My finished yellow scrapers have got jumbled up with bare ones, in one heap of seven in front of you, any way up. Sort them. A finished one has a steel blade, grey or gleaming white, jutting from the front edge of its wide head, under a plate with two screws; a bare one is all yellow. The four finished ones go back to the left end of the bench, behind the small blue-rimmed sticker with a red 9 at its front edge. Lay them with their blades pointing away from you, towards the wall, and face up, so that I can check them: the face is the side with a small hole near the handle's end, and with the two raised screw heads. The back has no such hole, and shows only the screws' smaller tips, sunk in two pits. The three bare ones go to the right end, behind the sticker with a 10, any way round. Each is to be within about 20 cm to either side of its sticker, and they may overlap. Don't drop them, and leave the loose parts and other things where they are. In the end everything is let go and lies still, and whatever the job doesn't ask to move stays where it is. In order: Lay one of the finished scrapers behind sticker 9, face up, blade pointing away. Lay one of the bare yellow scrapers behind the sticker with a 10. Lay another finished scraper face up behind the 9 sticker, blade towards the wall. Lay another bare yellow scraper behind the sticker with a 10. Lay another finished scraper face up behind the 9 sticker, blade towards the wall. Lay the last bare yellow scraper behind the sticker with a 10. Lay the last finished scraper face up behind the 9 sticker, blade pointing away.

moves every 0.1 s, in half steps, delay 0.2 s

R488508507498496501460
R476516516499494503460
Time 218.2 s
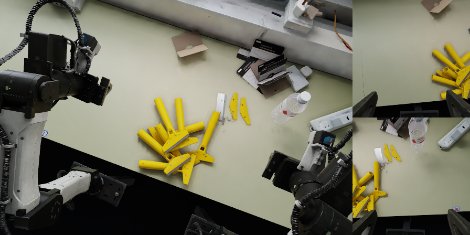C578 R572658256518585550593501464094 L444657310515591538592501461094

R443540535496484506471
R417560551493478509491
R393572569494472511495
R384576578494472511500
R381582586494472511500
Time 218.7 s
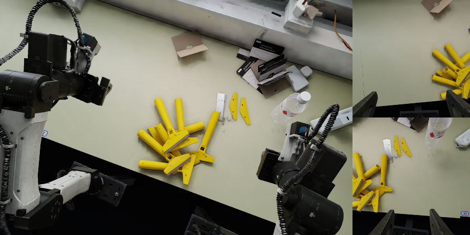C578 R561666262508588547597503477047 L444657310515591538592501461094

R379588593491474510500
R379592593491474510500
R378590594490474508500
R375590593490474508500
R373590594488472509500
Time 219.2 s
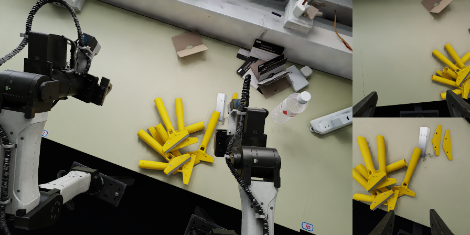C578 R534685277491593537600509503047 L444657310515591538592501461094

R369582595490470508500
R367572600493468509500
R368564591493470509500
R374562580491470510500
R405546554490476508500
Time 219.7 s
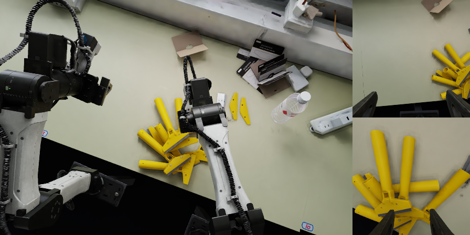C578 R509706295484596522597511523047 L444657310515591538592501461094

R431532533490482508500
R464512507491488505500
R481500495493492505500
R487500483491494504500
R489500483491494504500
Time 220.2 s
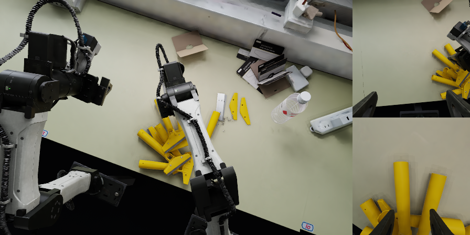C578 R494715307479596519593514533047 L444657310515591538592501461094

R489500483491494504500
R489500483491494504500
R490502485493494503500
R493506488494496502500
R496506491
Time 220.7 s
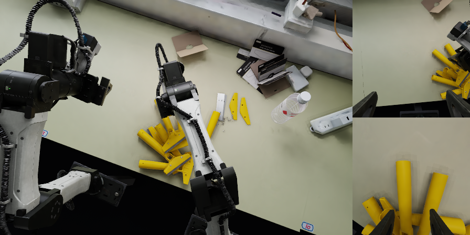C578 R493714307478596517593515534047 L444657310515591538592501461094

R499504496
R501504497
R502504499
hold
hold
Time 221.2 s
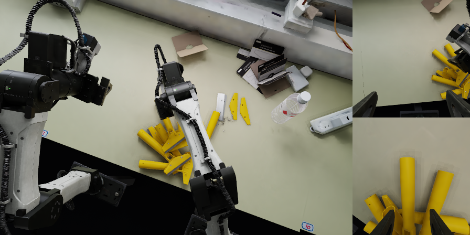C578 R492715305477596515592517535047 L444657310515591538592501461094

R496512500502498495500
R490520497503498492500
R480544499508496486500
R477566500512496480500
R483568513515498484500
R495562526515502488500
R505544535516506492500
R507532534515508494500
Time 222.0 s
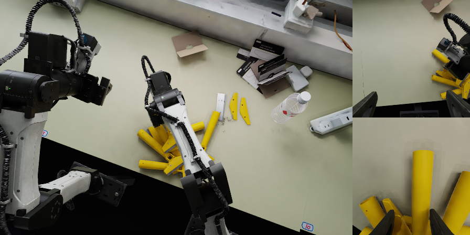C578 R486723301481597512590512542047 L444657310515591538592501461094

R509518529513508495500
R512510525511508496500
R512508521509508495500
R513508518507508495500
R515510516507508495500
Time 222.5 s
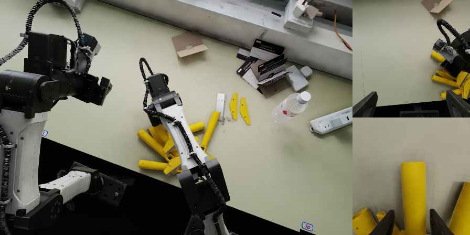C578 R485728303482597516590510542047 L444657310515591538592501461094

R515508518507508495500
R509508514507508495486
R509506512505506496486
R508492510505506496460
R507476508503506497467
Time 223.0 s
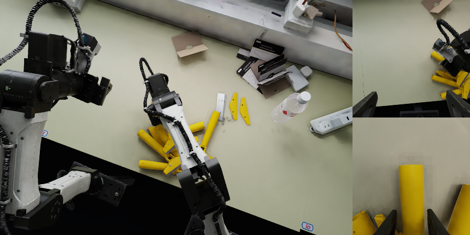C578 R486728304483597517590509542037 L444657310515591538592501461094

R504438505502504499475
R504398505502504499475
R503378507497518510475
R506378500489534521490
R514406486472558539490
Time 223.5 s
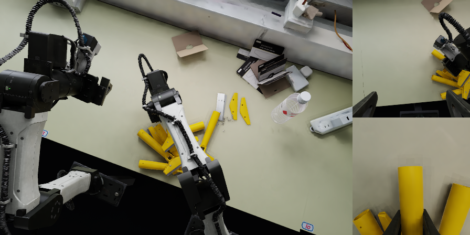C578 R485722307483597520591508540026 L444657310515591538592501461094

R516426479459576554490
R511442479448588565490 L508504499504504494460
R499444481444592571490 L516508496509508490460
R486440486441592576490 L540520491525522475471
R479440489438590577490 L565518486543536460491
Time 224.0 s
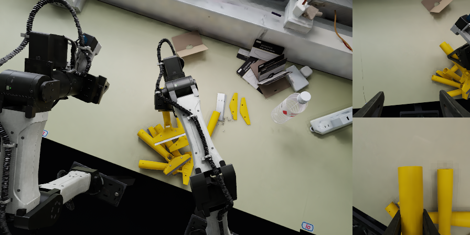C578 R491712308470594515595531500026 L444658310515592537592501461066

R479442489431586578490 L592516482562552444495
R481444490427584579490 L610508492576566437500
R481442495424580581490 L618502500585574436500
R482440498422576581490 L622492505590578438500
R482430503426566580490 L615478505592578443500
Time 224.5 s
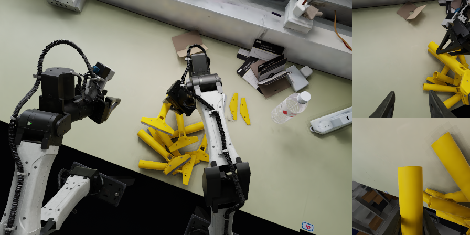C578 R491710304441581507559548436026 L454673302544577547580490441046

R482426505431558578490 L609466499593576447500
R482426505448542565490 L595454496588570456500
R484428504461528554490 L584448489582564462500
R484426504481514539490 L563446491567550472500
R487432501492506529490 L545452489553538477500
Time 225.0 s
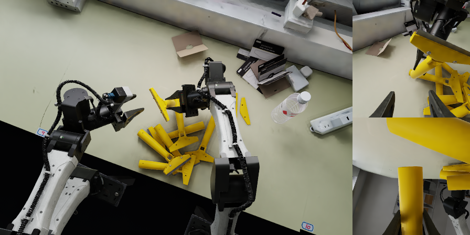C578 R489709303419559505511524403026 L470683301580540545550499413046

R490442497498502522490 L527454487539526485500
R494446496501502519490 L518462487528518489500
R495448498502500516490 L512472487517514494500
R496450495504500516490 L510482488511512496500
R496452495505500513490 L508488488507510497500
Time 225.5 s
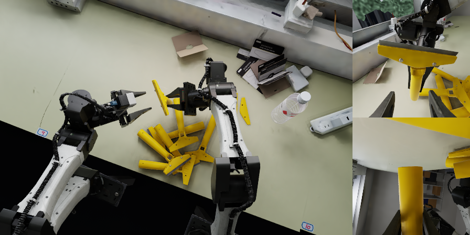C578 R488706304415552506504517402026 L475679301589522539537515408046

R497458497506500510490 L508490488506510498500
R497466497507500506490 L506492489504508499500
R499478496 L503496492
R499492498 L501496497
R500504500
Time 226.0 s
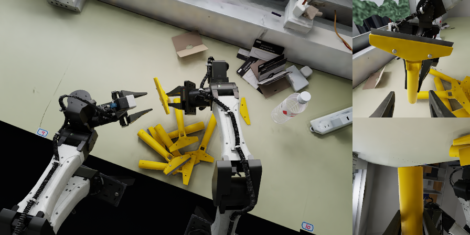C578 R487700303412547507502519402026 L476678299591520536533518407046

R500508500
R500508500
R500508500
R501506502
R501506502
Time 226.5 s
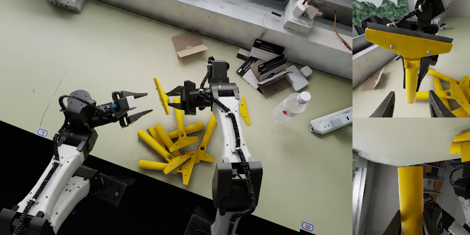C578 R487699303411546507502519402026 L477678299591520535532518407046

R501504502
R501506502
R501504502
R501504502
R501504502 L514502503502494499500
R501504502 L527506504504492499500
R501504502 L549512516506488498500
L556522530503482497500
R501504502 L545526534499480498500
L529516536501480497500
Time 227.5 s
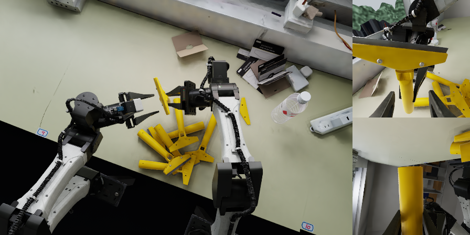C578 R487699303411546507502519402026 L483677298592518533530521407046

L512506525500484496500
L503502520500486496500
L498498516501488497500
L496500512501490497500
L497504510499492498500
